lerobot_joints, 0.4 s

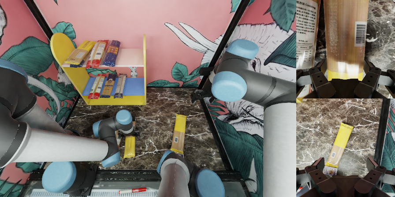R joints -207 -119 115 -90 -87 -35, 337 -315 351, 8 2 -100, 14 -99 0, 84. L joints -245 -85 147 -152 -90 -73, 255 75 12, 0 0 -100, 13 -99 0, 73. Camera -27 -59 798, 63 3 -77, 6 -100 1
{"right_j1.pos": -207.0, "right_j2.pos": -118.8, "right_j3.pos": 114.6, "right_j4.pos": -89.8, "right_j5.pos": -87.0, "right_j6.pos": -35.3, "right_grip.pos": 99, "left_j1.pos": -245.2, "left_j2.pos": -85.2, "left_j3.pos": 147.5, "left_j4.pos": -152.2, "left_j5.pos": -90.2, "left_j6.pos": -72.8, "left_grip.pos": 86}

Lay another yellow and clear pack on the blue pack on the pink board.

{"right_j1.pos": -207.0, "right_j2.pos": -118.8, "right_j3.pos": 114.6, "right_j4.pos": -89.8, "right_j5.pos": -87.0, "right_j6.pos": -35.3, "right_grip.pos": 100, "left_j1.pos": -245.3, "left_j2.pos": -86.2, "left_j3.pos": 147.1, "left_j4.pos": -150.7, "left_j5.pos": -90.2, "left_j6.pos": -72.9, "left_grip.pos": 68}
